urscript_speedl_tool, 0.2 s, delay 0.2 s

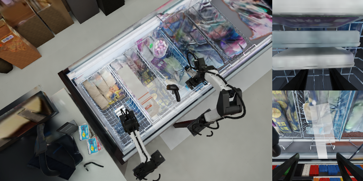R 407 1168 330, 1 100 1, 80 -1 60, 93. L -37 1510 49, -8 98 17, 81 -3 59, 49. Camera 1620, 0 97 23, 100 0 0

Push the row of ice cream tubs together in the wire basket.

speedl(in_tool([0.000, 0.000, 0.000, 0.00, 0.00, 0.00]), a=5) # right
rq_move(0) # right
speedl(in_tool([0.080, 0.002, 0.022, -0.01, 0.14, 0.00]), a=5) # left
rq_move(120) # left
